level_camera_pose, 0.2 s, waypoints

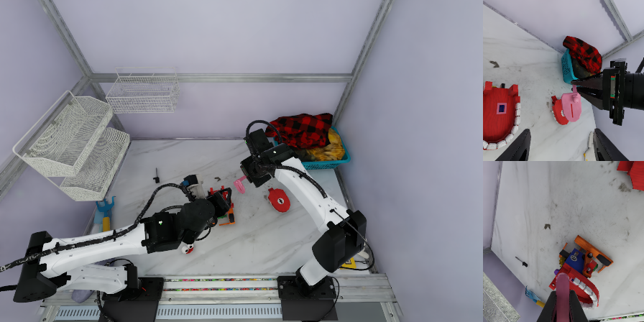R 26 642 438, -30 88 36, 54 47 -69, 11. L -61 600 334, 40 39 83, 73 -68 -4, 59. Camera 883, 0 79 62, 100 -1 0
R507660360470588536554547431011 L485650334540539583573432496059

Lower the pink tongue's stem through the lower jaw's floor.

R502656358466587536550549429000 L486647335537537585571429500060
